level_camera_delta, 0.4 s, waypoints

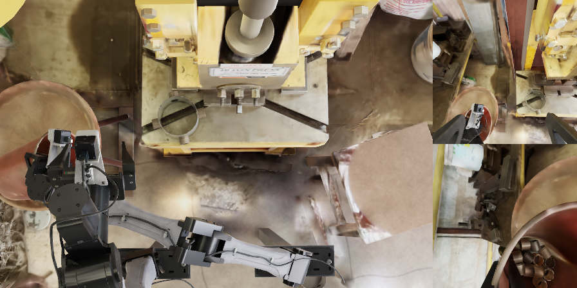R -427 1231 65, -69 49 53, 59 81 3, 12. L -199 895 59, -9 57 81, 99 9 4, 92. Camera 1365, 2 100 8, 100 -2 0

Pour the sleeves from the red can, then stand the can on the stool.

R480497492496494512488 L500500500500500500500
